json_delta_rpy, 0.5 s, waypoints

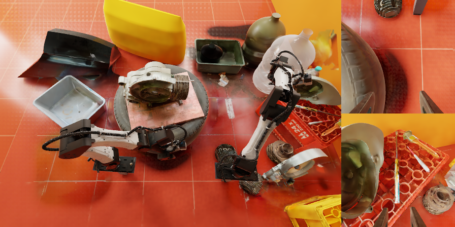R 404 -620 366, -21 -84 -51, -97 22 2, 28. L 71 14 273, 4 -54 -84, -100 -9 1, 56. Camera -177 8 1176, 46 3 -89, 7 -100 0

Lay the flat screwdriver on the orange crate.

{"done": true}
